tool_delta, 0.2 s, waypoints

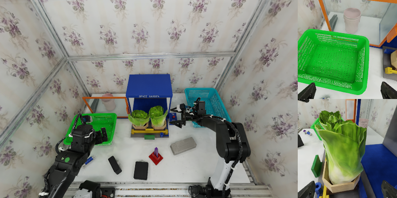R 132 712 468, -96 19 18, 19 -1 98, 95. L -305 617 317, -17 60 78, 98 1 21, 96. Camera 860, -2 75 66, 100 3 0

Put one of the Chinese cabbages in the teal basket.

R490496503501500503501 L500500500500500500500
